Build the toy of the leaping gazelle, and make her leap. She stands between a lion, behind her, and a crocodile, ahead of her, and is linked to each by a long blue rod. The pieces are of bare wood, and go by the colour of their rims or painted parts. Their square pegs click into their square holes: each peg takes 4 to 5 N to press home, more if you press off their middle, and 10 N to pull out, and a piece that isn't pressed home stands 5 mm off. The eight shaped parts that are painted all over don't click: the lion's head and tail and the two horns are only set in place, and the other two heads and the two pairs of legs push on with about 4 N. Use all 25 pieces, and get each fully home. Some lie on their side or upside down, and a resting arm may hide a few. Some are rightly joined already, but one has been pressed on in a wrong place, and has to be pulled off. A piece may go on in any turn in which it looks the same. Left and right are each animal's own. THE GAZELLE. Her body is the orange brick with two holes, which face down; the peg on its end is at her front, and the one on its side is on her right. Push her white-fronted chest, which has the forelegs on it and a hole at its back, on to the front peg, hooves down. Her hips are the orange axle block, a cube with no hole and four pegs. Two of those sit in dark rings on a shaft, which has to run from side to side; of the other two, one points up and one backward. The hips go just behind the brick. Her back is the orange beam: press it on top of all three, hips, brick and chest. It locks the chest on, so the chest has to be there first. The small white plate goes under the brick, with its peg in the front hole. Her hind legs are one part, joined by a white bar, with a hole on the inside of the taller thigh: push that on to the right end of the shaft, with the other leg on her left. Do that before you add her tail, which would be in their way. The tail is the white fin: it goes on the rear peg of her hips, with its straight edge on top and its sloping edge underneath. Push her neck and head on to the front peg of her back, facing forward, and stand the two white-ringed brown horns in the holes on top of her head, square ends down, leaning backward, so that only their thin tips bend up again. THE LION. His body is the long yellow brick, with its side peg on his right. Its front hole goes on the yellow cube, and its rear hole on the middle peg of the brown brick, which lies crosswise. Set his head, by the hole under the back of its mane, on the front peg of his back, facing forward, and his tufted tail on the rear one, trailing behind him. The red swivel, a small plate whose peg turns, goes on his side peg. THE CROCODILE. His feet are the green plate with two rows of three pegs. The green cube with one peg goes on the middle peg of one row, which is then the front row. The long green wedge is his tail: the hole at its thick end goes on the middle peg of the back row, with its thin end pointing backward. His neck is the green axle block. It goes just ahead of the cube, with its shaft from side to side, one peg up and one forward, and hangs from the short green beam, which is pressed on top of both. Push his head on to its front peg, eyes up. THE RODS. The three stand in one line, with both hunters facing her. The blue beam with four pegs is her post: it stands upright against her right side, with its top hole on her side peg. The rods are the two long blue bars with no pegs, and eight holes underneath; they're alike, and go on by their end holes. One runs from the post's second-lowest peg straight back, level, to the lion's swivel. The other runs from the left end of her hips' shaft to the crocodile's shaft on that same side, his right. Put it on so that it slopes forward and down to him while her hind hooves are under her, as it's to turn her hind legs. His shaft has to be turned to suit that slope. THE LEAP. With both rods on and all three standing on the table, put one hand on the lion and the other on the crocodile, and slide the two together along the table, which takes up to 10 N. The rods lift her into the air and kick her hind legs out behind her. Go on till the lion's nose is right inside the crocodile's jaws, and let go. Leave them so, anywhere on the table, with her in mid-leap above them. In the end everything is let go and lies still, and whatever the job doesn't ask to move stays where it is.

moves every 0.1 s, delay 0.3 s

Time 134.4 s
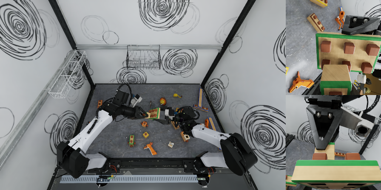C550 R518659344401496514514466593063 L507657339585552504551420468032

L502490500504501498490
L502491500504501498490
L501491499503501498490
L501492499503501498490
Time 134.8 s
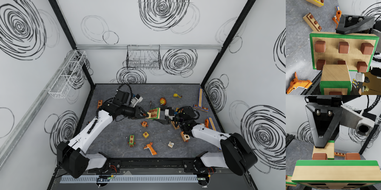C550 R518659344401496514514466593063 L507656339586551503549419467032

L501492499503501498490
L501492499503501499490
L501493499503501499490
L501493499503501499490
L501496498501501500490
L502498496499502500490
L502500495498502501490
L501500496
L501500497
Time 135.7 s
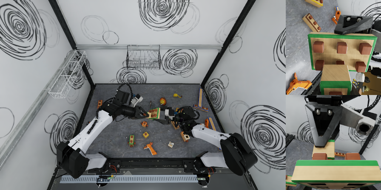C550 R518659344401496514514466593063 L507656338586550503548419466032

L503496500502502499490
L505492503504502498490
L505492503504502498490
L504492503504502498490
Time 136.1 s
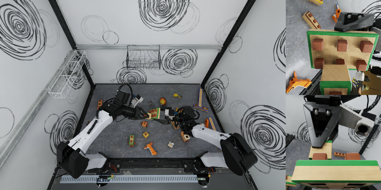C550 R518659344401496514514466593063 L507656338586551501549419467032

L504493503504502499490
L503494503503502499490
L503494503503502499490
L503495503
